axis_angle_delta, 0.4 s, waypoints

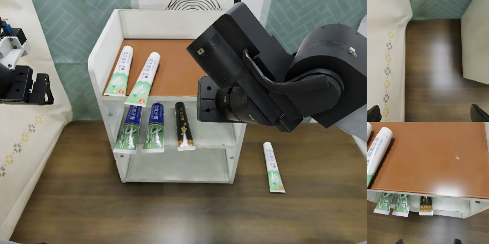R 217 -65 365, 74 21 -63, 15 -98 -16, 49. L 274 315 317, 50 2 -86, 0 -100 -2, 93. Camera -141 -17 660, 72 1 -70, 2 -100 0

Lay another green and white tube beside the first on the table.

right position: 4.6 13.2 1.8; rotation: 0.07 -0.46 -0.88 6.9; gripper: 5.0
left position: 0.0 0.0 0.0
